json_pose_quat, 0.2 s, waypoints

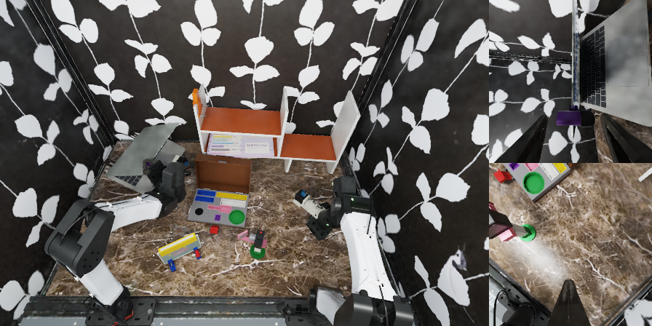R 226 -284 152, 29 29 -91, 71 -71 0, 0. L 426 269 182, 72 67 -17, -3 -21 -98, 77. Camera -131 -64 882, 65 -1 -76, 0 -100 2
{"right": {"position": [0.226, -0.284, 0.152], "rotation": [0.080, -0.903, -0.374, -0.195], "gripper": 0.000}, "left": {"position": [0.426, 0.269, 0.182], "rotation": [0.572, -0.720, 0.258, -0.296], "gripper": 0.077}}

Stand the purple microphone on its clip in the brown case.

{"right": {"position": [0.226, -0.284, 0.153], "rotation": [0.081, -0.903, -0.374, -0.195]}, "left": {"position": [0.433, 0.271, 0.179], "rotation": [0.565, -0.720, 0.267, -0.304]}}
